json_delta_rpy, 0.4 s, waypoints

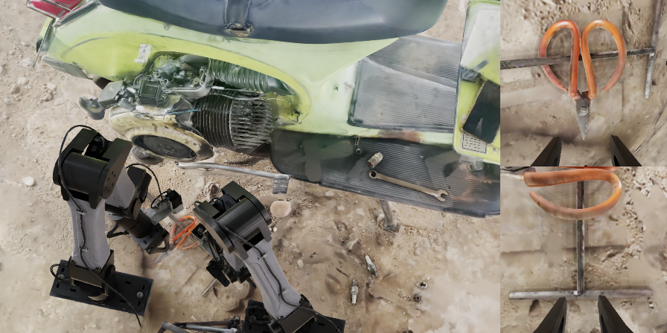R 142 -22 52, 16 27 -95, 87 -50 1, 32. L 151 141 78, -9 -37 -93, -52 -78 36, 48. Camera -155 -150 1559, 34 7 -94, 21 -98 0

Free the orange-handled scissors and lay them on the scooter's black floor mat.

{"right": {"position": {"x": 2.8, "y": 2.5, "z": -19.6}, "rotation": {"roll": -0.4, "pitch": 0.3, "yaw": -0.1}}, "left": {"position": {"x": -1.8, "y": -10.1, "z": -29.0}, "rotation": {"roll": 0.3, "pitch": 0.1, "yaw": 0.1}}}
